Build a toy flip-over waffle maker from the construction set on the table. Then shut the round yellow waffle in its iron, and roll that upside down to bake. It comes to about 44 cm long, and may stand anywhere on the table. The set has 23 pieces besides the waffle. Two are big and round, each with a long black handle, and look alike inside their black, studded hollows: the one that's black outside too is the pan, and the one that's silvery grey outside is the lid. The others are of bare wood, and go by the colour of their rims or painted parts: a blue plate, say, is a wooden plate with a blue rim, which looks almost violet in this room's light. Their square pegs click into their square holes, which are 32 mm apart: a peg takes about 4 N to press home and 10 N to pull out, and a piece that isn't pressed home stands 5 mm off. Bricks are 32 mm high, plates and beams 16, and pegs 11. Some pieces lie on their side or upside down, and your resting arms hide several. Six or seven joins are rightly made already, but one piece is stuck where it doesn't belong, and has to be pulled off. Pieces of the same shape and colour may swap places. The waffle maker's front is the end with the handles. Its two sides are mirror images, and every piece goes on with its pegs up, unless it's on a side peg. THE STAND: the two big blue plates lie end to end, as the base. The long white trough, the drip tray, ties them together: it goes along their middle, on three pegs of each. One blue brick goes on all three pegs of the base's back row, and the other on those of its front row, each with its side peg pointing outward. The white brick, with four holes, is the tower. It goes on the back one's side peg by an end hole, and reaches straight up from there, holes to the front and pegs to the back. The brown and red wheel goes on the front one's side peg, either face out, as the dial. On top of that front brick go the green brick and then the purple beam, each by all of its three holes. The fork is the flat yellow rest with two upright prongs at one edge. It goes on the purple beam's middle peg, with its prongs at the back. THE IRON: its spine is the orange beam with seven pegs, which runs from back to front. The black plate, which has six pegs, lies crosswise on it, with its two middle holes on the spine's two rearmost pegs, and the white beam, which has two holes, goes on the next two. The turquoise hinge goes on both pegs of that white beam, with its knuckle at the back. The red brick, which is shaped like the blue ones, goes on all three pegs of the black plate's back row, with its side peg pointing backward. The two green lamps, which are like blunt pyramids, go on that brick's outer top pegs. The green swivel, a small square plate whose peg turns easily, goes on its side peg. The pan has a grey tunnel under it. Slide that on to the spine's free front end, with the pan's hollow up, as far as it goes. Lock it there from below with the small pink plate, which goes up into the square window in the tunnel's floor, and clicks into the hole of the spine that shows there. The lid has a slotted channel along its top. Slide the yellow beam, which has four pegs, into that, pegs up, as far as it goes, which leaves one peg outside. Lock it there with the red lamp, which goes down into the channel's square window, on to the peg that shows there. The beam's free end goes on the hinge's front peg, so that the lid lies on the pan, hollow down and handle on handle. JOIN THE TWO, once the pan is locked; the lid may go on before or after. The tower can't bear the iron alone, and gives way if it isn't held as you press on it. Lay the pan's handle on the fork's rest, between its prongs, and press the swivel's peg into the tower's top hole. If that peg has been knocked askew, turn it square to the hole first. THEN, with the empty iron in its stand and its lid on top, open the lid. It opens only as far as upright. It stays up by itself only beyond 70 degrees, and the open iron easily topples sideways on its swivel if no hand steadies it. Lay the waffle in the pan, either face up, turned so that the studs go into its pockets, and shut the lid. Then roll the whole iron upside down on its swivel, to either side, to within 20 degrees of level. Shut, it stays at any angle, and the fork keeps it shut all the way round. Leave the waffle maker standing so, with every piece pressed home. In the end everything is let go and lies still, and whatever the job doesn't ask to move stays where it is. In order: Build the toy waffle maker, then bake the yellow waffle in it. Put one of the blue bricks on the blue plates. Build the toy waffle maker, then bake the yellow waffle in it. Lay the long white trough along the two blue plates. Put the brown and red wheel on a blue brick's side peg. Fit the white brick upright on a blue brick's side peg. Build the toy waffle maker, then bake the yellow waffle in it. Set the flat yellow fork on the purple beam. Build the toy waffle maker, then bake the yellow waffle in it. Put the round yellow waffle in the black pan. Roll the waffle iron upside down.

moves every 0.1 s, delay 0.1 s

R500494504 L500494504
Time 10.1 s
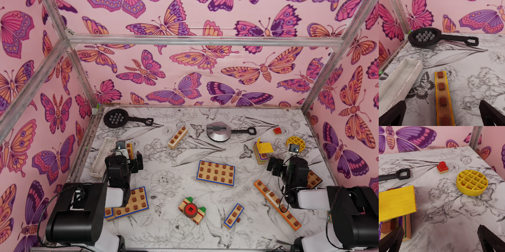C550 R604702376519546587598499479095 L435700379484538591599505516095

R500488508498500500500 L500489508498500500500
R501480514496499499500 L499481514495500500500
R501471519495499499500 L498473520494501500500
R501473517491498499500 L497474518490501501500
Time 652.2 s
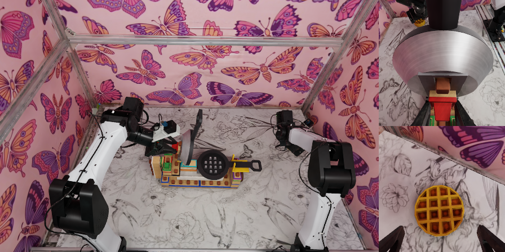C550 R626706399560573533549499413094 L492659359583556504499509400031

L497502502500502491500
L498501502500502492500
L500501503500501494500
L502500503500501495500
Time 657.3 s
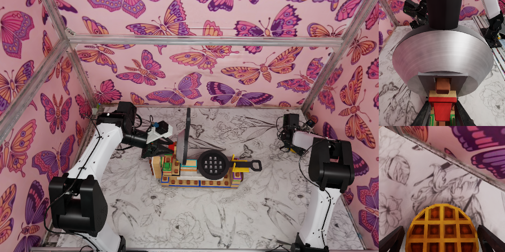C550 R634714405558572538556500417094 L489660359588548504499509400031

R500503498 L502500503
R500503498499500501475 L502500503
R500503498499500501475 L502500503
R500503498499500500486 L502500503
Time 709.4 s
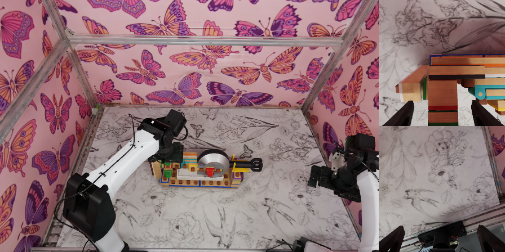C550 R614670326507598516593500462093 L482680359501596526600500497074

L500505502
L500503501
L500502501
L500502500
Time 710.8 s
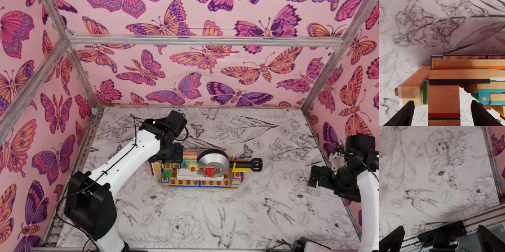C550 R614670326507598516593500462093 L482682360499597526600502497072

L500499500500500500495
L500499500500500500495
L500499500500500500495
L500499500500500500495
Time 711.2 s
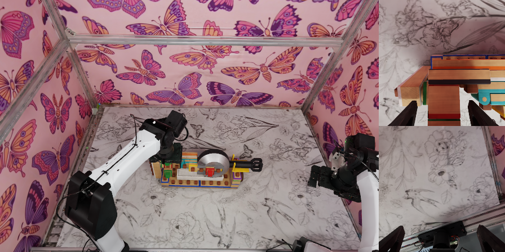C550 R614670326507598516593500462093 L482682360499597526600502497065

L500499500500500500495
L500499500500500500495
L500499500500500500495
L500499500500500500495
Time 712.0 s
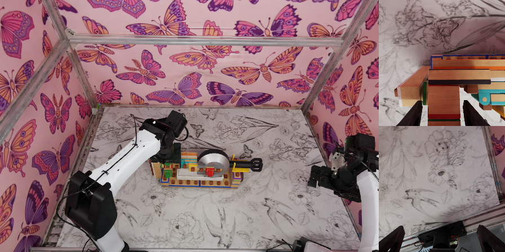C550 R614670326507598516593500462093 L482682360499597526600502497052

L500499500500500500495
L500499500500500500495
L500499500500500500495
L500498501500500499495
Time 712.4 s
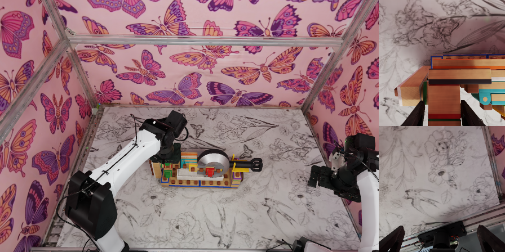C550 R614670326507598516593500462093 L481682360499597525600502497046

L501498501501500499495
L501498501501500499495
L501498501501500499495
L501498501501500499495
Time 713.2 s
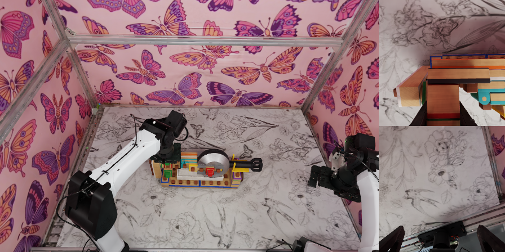C550 R614670326507598516593500462093 L482682360500597525600501497033

L499499500500500501495
L499499500500500501495
L499499500500500501495
L499499500500500501508
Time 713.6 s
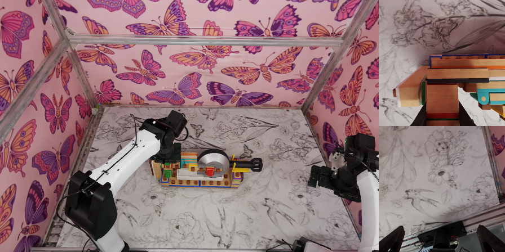C550 R614670326507598516593500462093 L482682360500597525600501497032

hold
hold
L499498501
L499498501
L499498501
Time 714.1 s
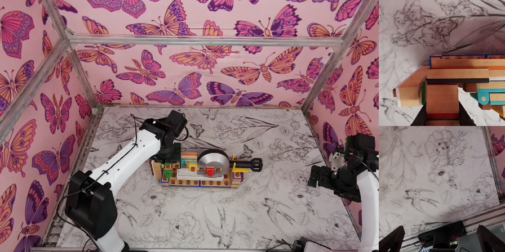C550 R614670326507598516593500462093 L482682360500597525600501497032

L499499501
L499498501
L499498501
hold
L499498501
L499498501
L499498501
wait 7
L500499500504500500500
L500499500506500500500
L499499498511500500500
L498499497516499500500
L497500496521499500500
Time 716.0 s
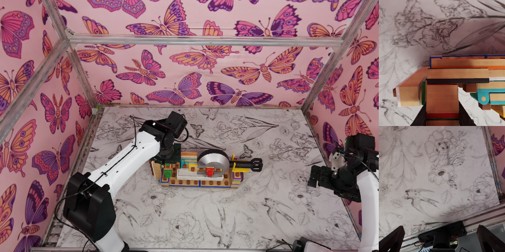C550 R614670326507598516593500462093 L482682360500596529600501497032

L498499497524499499500
L498500497525499499500
L499500497526499499500
L499500498525499499500
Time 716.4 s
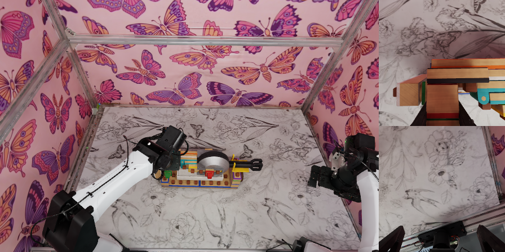C550 R614670326507598516593500462093 L482682358501586550600501497032

L499500498525499499500
L499500498522499500500
L499500499520499500500
L499500499516499500500
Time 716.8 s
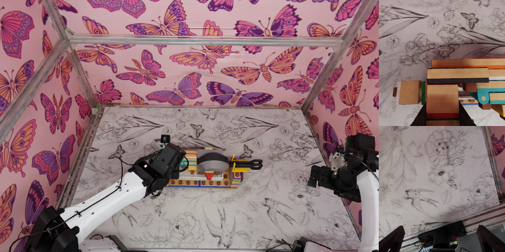C550 R614670326507598516593500462093 L481683357501573568600501497032

L499500500513500500500
L499499501509500500500
L499499501507500500500
L499499501505500500500
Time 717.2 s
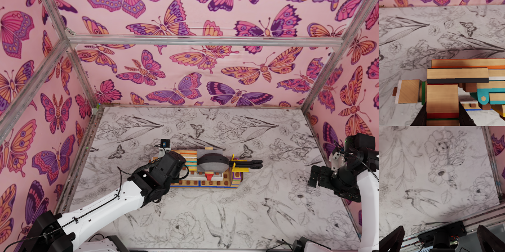C550 R614670326507598516593500462093 L481683357501566575600502498032

L499499501505500500500
L499499501505500500500
L499499501505500500500
L499499501505500500500
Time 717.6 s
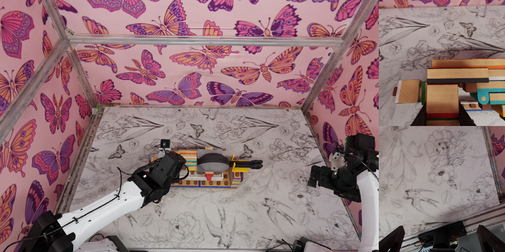C550 R614670326507598516593500462093 L482683357501566575600502497032

L499499501504500500500
L499499501504500500500
L499498501504500500500
L499499501504500500500
L499499501504500500500
L499499500504500500500
L499499501504500500500
L499499501504500500500
L499499501504500500500
L499499501504500500500
L499499501504500500500
L499498501504500500500
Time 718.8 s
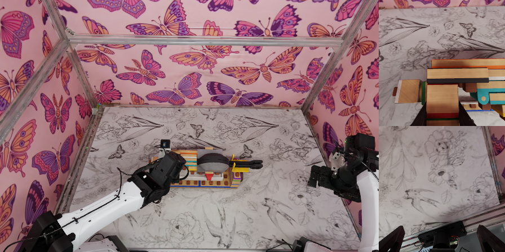C550 R614670326507598516593500462093 L482683357501565576600502497032

L499498500
hold
hold
L499498501
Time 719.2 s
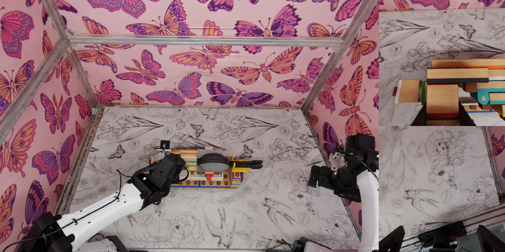C550 R614670326507598516593500462093 L482683357501564577600502497032

L499498501
L499498500
L499498500501500500540
L499498500501500500540
L502502499499500498527
L506508497496502497505
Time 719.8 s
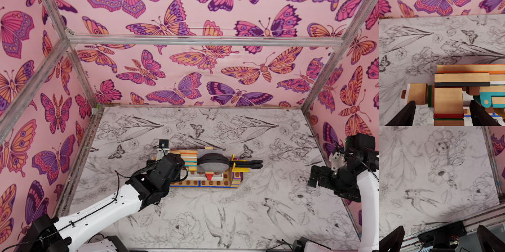C550 R614670326507598516593500462093 L480680358498560580600504499071

L507511497495502497500
L508511496495503496500
L509511496495503496500
L509511496495503496500
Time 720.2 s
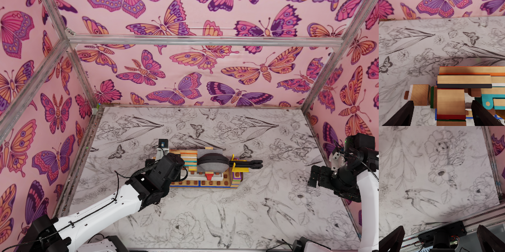C550 R614670326507598516593500462093 L479680358497559581600505500075

L508505487494503496500
L508498478494503496500
L508490467494503496500
L507484462494502496500
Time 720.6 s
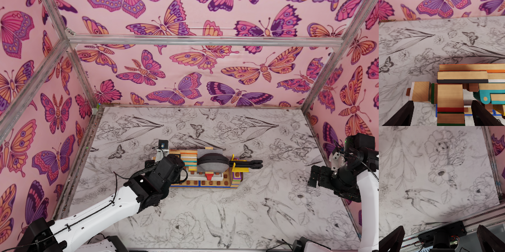C550 R614670326507598516593500462093 L479678355498559581600505499075

L505484463493500496500
L501488465492499497500
L503492478485499500500
L507493490479499503500
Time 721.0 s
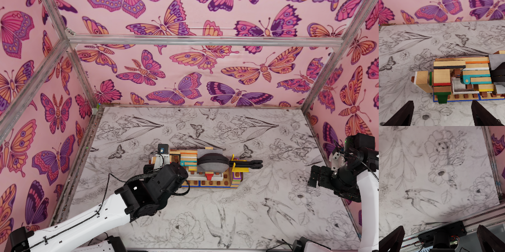C550 R614670326507598516593500462093 L482669346501558582600503496075

L513495504472499503520
L515504508467500503520
L513514508463501502511
L514518506462503500500
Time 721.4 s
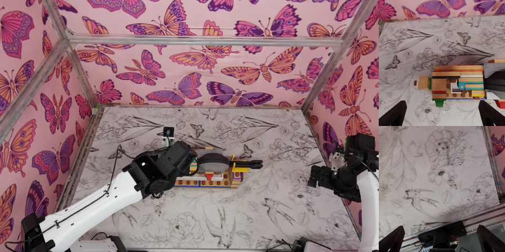C550 R614670326507598516593500462093 L485660352495569573600507500094

L512521505461503498500
L512522504460503496500
L509525502459503493500
L508526501458502491500
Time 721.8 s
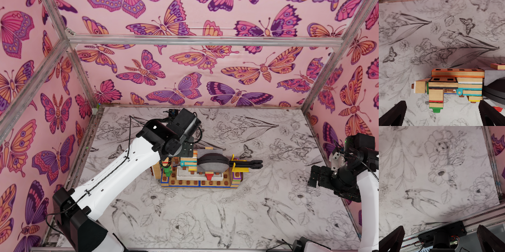C550 R614670326507598516593500462093 L487659361494585553600508500094

L504531492460501491500
L503533484462500491500
L503535472467501494500
L504532469473501495500
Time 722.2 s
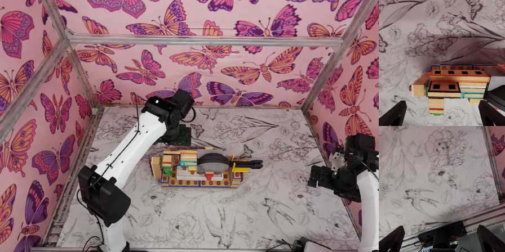C550 R614670326507598516593500462093 L485664367496596529600504499094

L507525473480500495500
L507520477484499495500
L507516481486498495500
L507513483487498495500
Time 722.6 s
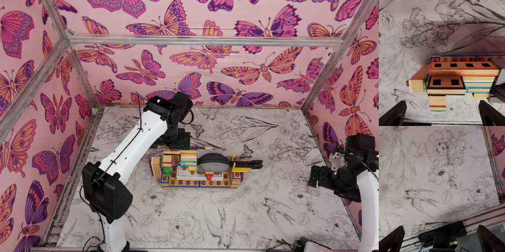C550 R614670326507598516593500462093 L484668364496598520600504497094

L507513483488498495500
L507512483488498495500
L507513483488498495500
L507512484488498495500
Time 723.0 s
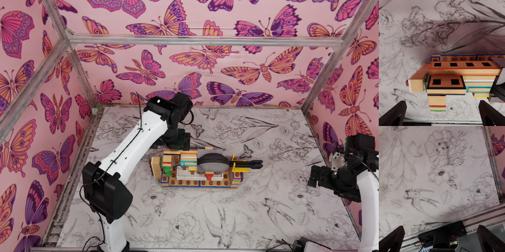C550 R614670326507598516593500462093 L484668363497598519600504497094

L507511484488498495500
L507511484488497495500
L507511484488497495500
L507511484488497495500
L507511484488497495500
L507511484488497495500
L507511486489497495500
L506510490491498496500
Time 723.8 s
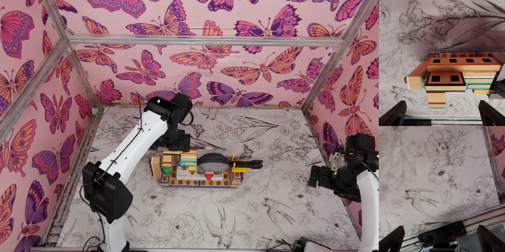C550 R614670326507598516593500462093 L485669361498599515600503497094

L505507494494498497500
L504505496496499498500
L504504497497499498500
L504504497497499498500
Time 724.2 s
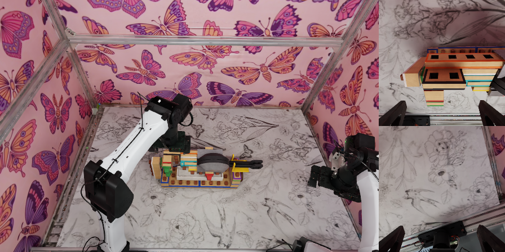C550 R614670326507598516593500462093 L485670360499599512600502497094

L504504497497499498500
L504504497497499498500
L504504497497499498500
L504504497497499498500
L504504498497499498500
L503503498
L501502499
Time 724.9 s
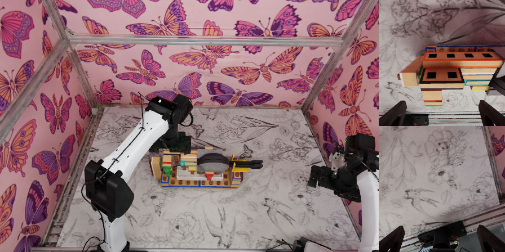C550 R614670326507598516593500462093 L486671359500600510600500498094

hold
hold
hold
L499506503496500500500
L499512506492501501500
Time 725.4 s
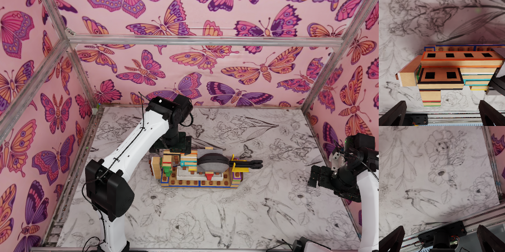C550 R614670326507598516593500462093 L486671359500600509600500498094

L499519506493501501500
L501520504496502500500
L501516500
L502513501501502499500
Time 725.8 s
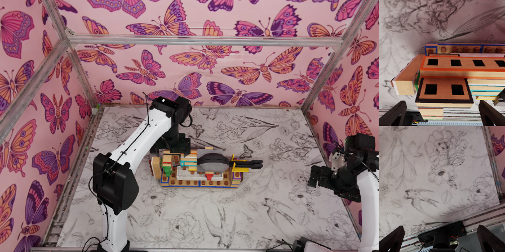C550 R614670326507598516593500462093 L485678360498600500600502500094

L503508503503502498500
L503503504504502498500
L503498504504502498500
L502494503504502498500
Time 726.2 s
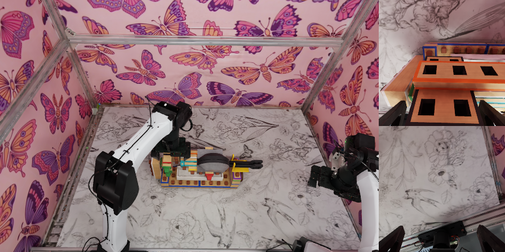C550 R614670326507598516593500462093 L485683360498600498600502500094

L502494502504502498500
L502494502504502498500
L502494502504502498500
L501494501503502498500
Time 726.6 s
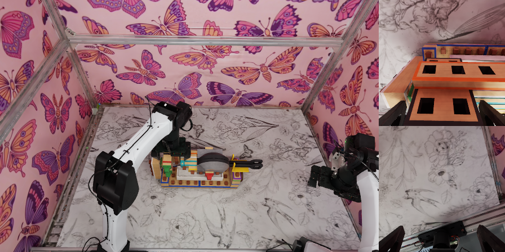C550 R614670326507598516593500462093 L486683360498600499600502500094

L501494501503502498500
L501494501503502499500
L501494500503502499500
L501494500503502499500
L500493500503502499500
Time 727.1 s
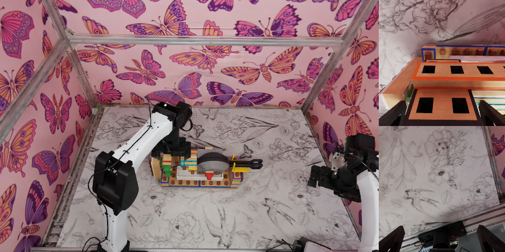C550 R614670326507598516593500462093 L486683361498600500600502500094

L500493500502502499500
L501493500502502499500
L501493500502502499500
L501493500502502499500
L500493500502502499500
L500493500502502499500
L500493500
L500494500
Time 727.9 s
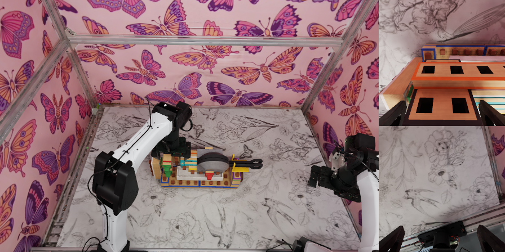C550 R614670326507598516593500462093 L486683361498600500600502499094

L500494500
L501494500
L500495500
L501496501
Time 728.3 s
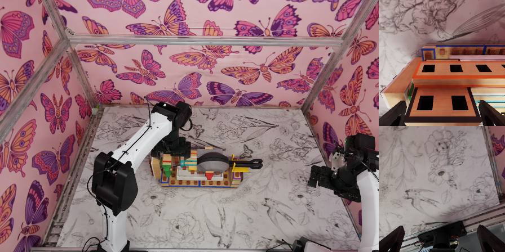C550 R614670326507598516593500462093 L486682361499600501600501498094

L501496501
L501496501
L501496501
L501495500
L501495500
L501496500
L501496500
L501496500
L501496500
L501496500
L501496501
L501496500
L501496500
L501496500
L501496500
L501496500
L501497500
L501497501
L501498501
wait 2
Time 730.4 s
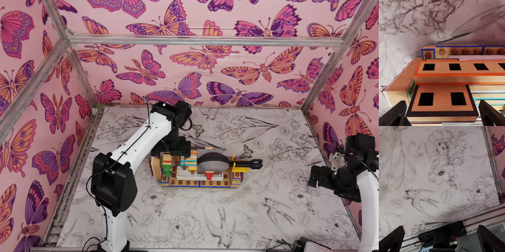C550 R614670326507598516593500462093 L486681361499600502600501498094

L500500500500500500495
L500500500500500500495
L500500500500500500495
L500500500500500500495
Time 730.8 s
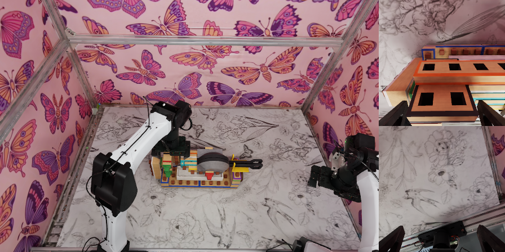C550 R614670326507598516593500462093 L486681361499600502600501498089

L500500500500500500495
L500500500500500500495
L500500500500500500495
L500500500500500500495
